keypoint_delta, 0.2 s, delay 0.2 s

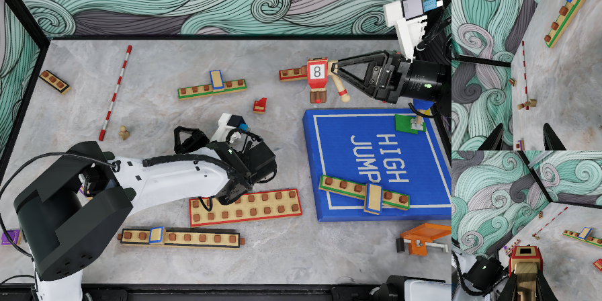R 185 396 354, -94 11 32, 32 60 73, 21. L -91 600 337, -53 33 78, 39 91 -12, 43. Camera 717, 0 89 45, 100 0 0

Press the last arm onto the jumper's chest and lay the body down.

R501500502504508509495493490 L470515522505503500476533471
